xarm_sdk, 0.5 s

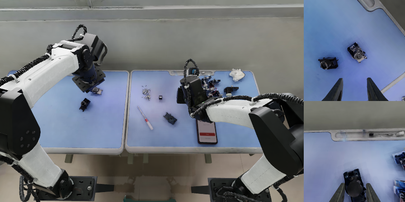R 397 -144 26, 73 4 -68, 0 -100 -6, 32. L 376 247 91, 18 18 -97, 70 -71 0, 36. Camera 2 -1 703, 45 1 -89, 1 -100 0
right.set_servo_cartesian([397.0, -144.4, 26.1, -174.6, -47.1, -3.8])
right.set_gripper_position(292)
left.set_servo_cartesian([376.0, 247.4, 91.0, -179.8, -14.4, 44.6])
left.set_gripper_position(329)

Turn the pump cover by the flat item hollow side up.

right.set_servo_cartesian([381.4, -153.0, 51.6, -174.3, -44.4, -6.6])
right.set_gripper_position(337)
left.set_servo_cartesian([375.9, 247.2, 91.0, -179.9, -14.3, 44.6])
left.set_gripper_position(335)
